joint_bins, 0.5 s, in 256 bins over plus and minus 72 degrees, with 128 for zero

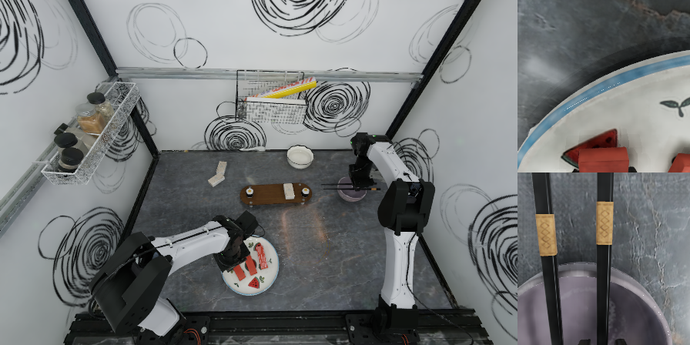R joints -3 138 128 -80 10 88, 465 -350 80, 0 -17 -98, -100 1 0, 16. L joints -41 92 50 -48 0 -73, 186 139 26, -1 0 -100, 54 -84 0, 24. Camera -57 67 800, 64 -2 -77, -1 -100 1

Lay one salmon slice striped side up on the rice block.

128 126 137 120 126 127 45 127 126 130 125 127 127 42
